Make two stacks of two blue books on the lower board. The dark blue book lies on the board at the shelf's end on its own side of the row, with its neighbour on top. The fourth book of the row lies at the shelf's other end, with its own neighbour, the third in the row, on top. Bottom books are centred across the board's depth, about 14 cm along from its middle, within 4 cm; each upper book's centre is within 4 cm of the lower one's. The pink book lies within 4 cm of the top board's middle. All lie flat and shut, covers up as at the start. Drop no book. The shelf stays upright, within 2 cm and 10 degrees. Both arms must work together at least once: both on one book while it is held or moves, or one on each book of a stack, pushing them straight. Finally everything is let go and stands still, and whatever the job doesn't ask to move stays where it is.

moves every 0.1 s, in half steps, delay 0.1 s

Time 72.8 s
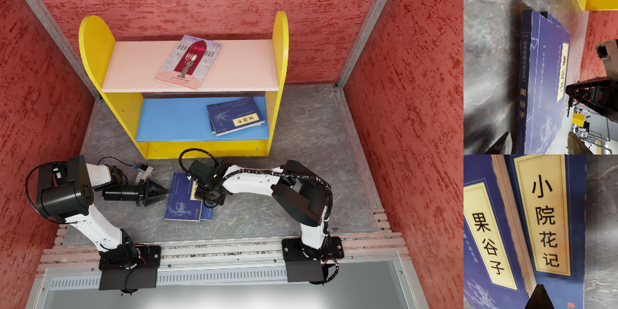C560 R469721328468594507591533476000 L432722333590542512542409504048

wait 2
R500506498500502500500 L502498498500502496500
R500512496500506500500 L502500494500504494500
R498518496500506500500 L502508492500506492500
R494520496500508500500 L504512490499506488500
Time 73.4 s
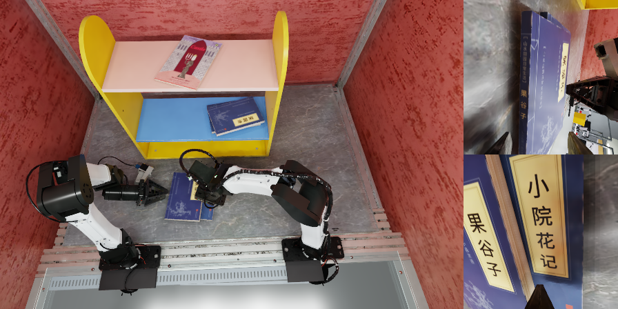C560 R470723328468594507591533475000 L432723333590542511541409503048

R492516500502508500500 L504508492499504488500
R492516500500506498500 L504502496500502490500
R496516498 L506498496
R498516498 L510498496
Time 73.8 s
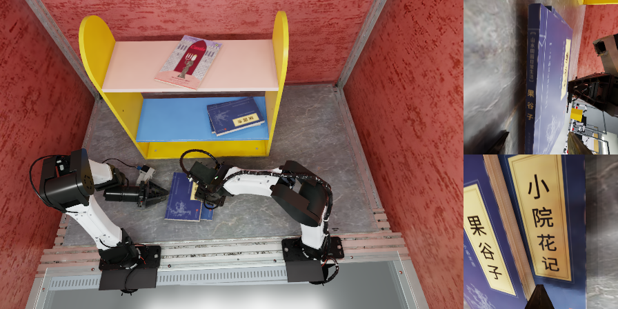C560 R469723328466594509590535474000 L432724332592538509538408502048

R498516498 L524498495
R498516498 L540498494
R498516498 L546498492
R498510500 L544498496
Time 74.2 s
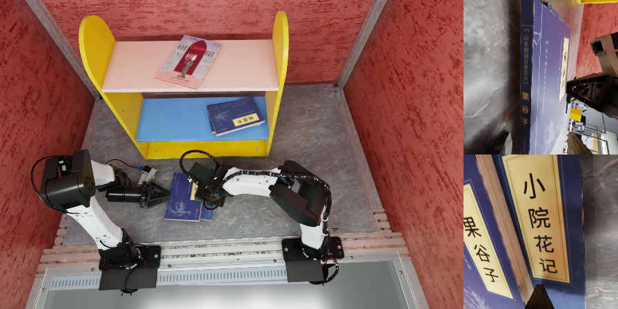C560 R469724328467594508590534473000 L435724331592537508537407502048

R496502502 L532490504500496500500
L524482507502496502500
L522470505504496504500
L524460503504498504500
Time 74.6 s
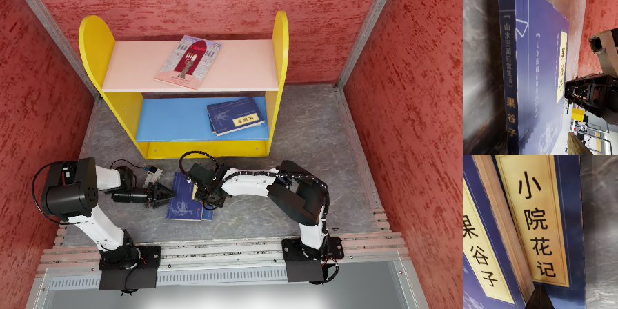C560 R469725328468594508590533472000 L440723331592539509539408500048

L526458497504498506500
L528458495502498508500
L520474493500498506481
L514486495498498506481
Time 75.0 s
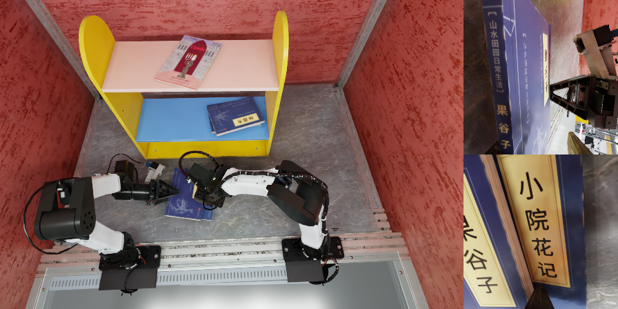C560 R469725328468594509590533472000 L444715331590543511543410494040

R504498498 L504506496496498504471
R508496496 L500516494496500502481
R527488487 L500514496498500502480
R545480478 L500514496500500500489
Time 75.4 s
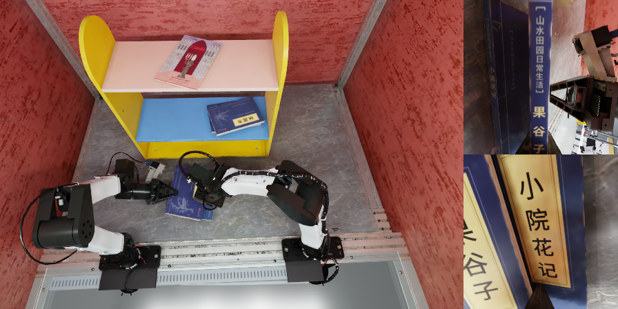C560 R469725328468594509590533472000 L444716331589544511544411496010

R574468466 L500506494500500502491
R592456457 L498502494498500502491
R596448457 L494488494498500502492
R594448459 L492474494
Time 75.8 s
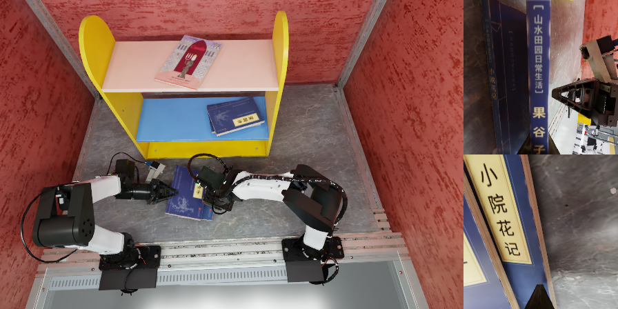C560 R478721323468594509590533472000 L444716331589544511544411495009

R580464464 L490464496
R570476467 L490460500
R549490478 L494466502
R537498486 L498474500
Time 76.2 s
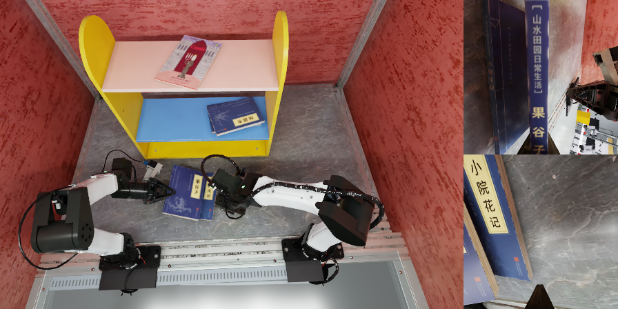C560 R487715318466594510590535473000 L442712331588546510546411498009

R527500489 L502482498
R522500491 L502484502
R520500493 L502484506506500496492
R520500493 L502486506506500496492
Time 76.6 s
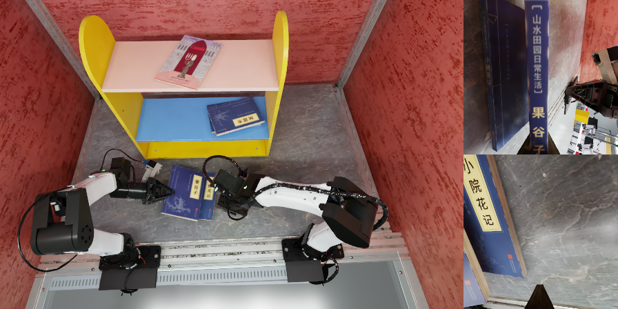C560 R489715318468594509590534472000 L442711330588546509546411499009

R516498495 L502486506506500496492
R510498496 L502486508506500496492
L502488506506500496492
L502490504
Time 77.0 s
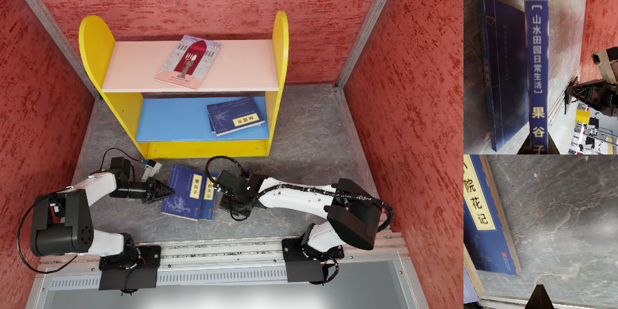C560 R491714317468594509590533473000 L442711330588546510546411497009

L502494502
L502494502
L502496500
L502496500
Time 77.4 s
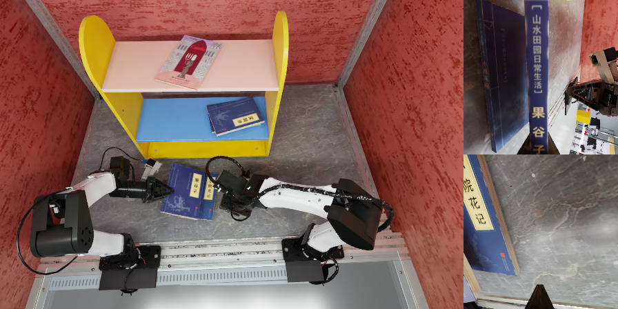C560 R491715317468594509590533473000 L442710331588545510546411496009

hold
hold
hold
hold
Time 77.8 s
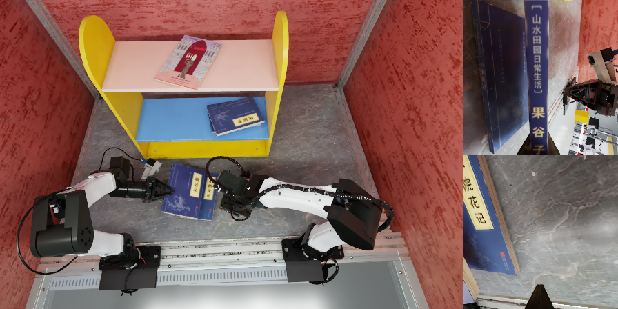C560 R491715317468594508590533473000 L442709331589544511545411496009

hold
R496498500502496500500 L502480510487488487492
R492496500504490498500 L505458520473474475492
R484492497510476495500 L497436530461454472492
R476488495514462493500 L488424533455438474492
